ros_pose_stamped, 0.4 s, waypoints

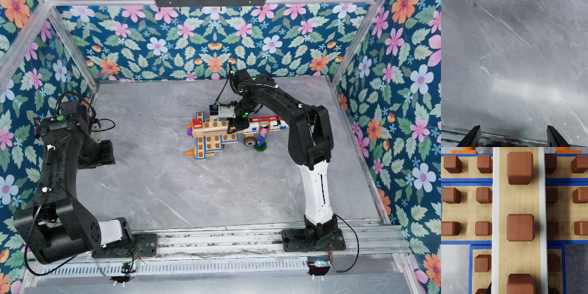R 403 -47 101, -1 41 -91, 100 3 0, 32. L 224 365 172, 14 3 -99, 17 -98 -1, 56. Camera -148 10 877, 51 -2 -86, -3 -100 1
right_pose: {position: {x: 0.4029, y: -0.0468, z: 0.1008}, orientation: {x: -0.681, y: -0.702, z: -0.145, w: 0.150}}
right_gripper: {position: 0.0324}
left_pose: {position: {x: 0.2242, y: 0.3652, z: 0.1725}, orientation: {x: -0.994, y: -0.087, z: -0.071, w: 0.010}}
left_gripper: {position: 0.0556}

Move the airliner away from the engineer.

right_pose: {position: {x: 0.4083, y: -0.0407, z: 0.1216}, orientation: {x: -0.673, y: -0.703, z: -0.178, w: 0.147}}
right_gripper: {position: 0.0000}
left_pose: {position: {x: 0.2239, y: 0.3651, z: 0.1724}, orientation: {x: -0.994, y: -0.087, z: -0.070, w: 0.010}}
left_gripper: {position: 0.0558}
